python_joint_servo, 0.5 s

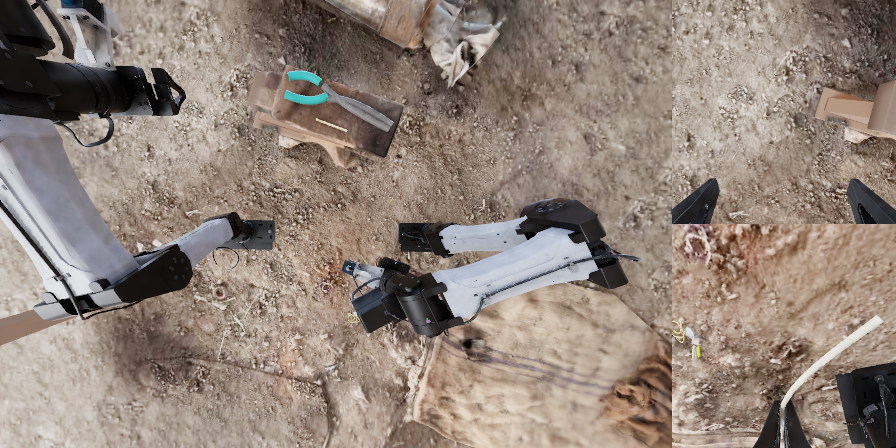R joints 118 72 59 -72 -4 46, -106 -119 135, -10 4 -99, 94 -32 -10, 5. L joints 14 75 93 -81 6 12, 272 350 304, 45 1 -89, 2 -100 0, 94. Camera 47 7 718, -3 0 -100, 2 -100 0
right.servo_j([2.052, 1.256, 1.029, -1.264, -0.062, 0.809])
right.gripper.move(0.005)
left.servo_j([0.246, 1.308, 1.621, -1.421, 0.108, 0.202])
left.gripper.move(0.094)

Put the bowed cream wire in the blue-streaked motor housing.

right.servo_j([1.632, 1.102, 1.046, -1.413, -0.069, 0.664])
right.gripper.move(0.000)
left.gripper.move(0.095)
